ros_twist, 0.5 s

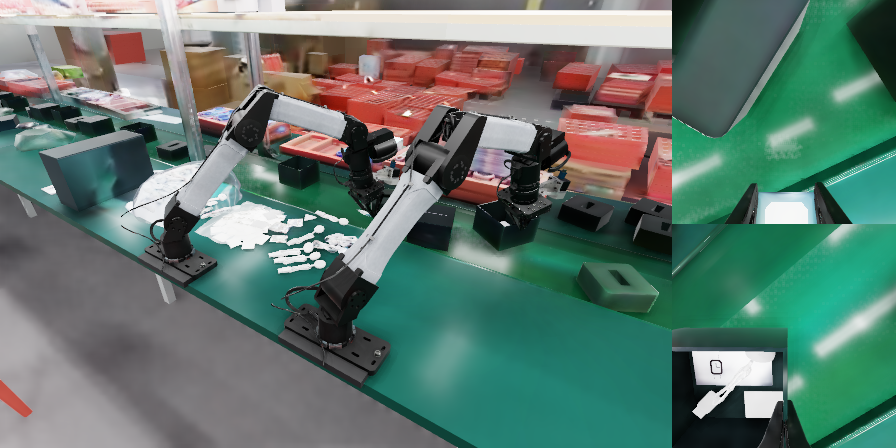R 486 -450 80, 29 -12 -95, -60 -79 -8, 3. L 411 -71 44, 20 -12 -97, -44 -90 2, 41. Camera -393 -500 545, 71 48 -52, 55 -83 -1

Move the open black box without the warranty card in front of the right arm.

right_twist: {linear: {x: 0.002, y: 0.000, z: 0.000}, angular: {x: 0.01, y: 0.01, z: 0.00}}
right_gripper: {position: 0.000}
left_twist: {linear: {x: 0.000, y: 0.000, z: 0.000}, angular: {x: 0.00, y: 0.01, z: 0.00}}
left_gripper: {position: 0.036}
